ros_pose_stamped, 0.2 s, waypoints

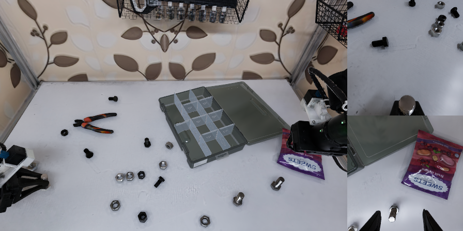R 296 -345 142, 40 -6 -91, -14 -99 0, 49. L 257 324 56, 41 -68 -60, -83 -55 5, 15. Camera 10 -13 571, 68 -2 -74, -3 -100 0
right_pose: {position: {x: 0.2960, y: -0.3449, z: 0.1418}, orientation: {x: 0.976, y: -0.068, z: 0.207, w: 0.015}}
right_gripper: {position: 0.0494}
left_pose: {position: {x: 0.2569, y: 0.3238, z: 0.0559}, orientation: {x: 0.794, y: -0.414, z: 0.380, w: 0.231}}
left_gripper: {position: 0.0150}

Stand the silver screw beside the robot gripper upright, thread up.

right_pose: {position: {x: 0.2963, y: -0.3449, z: 0.1420}, orientation: {x: 0.976, y: -0.068, z: 0.206, w: 0.014}}
left_pose: {position: {x: 0.2534, y: 0.3243, z: 0.0793}, orientation: {x: 0.757, y: -0.344, z: 0.504, w: 0.232}}
left_gripper: {position: 0.0000}
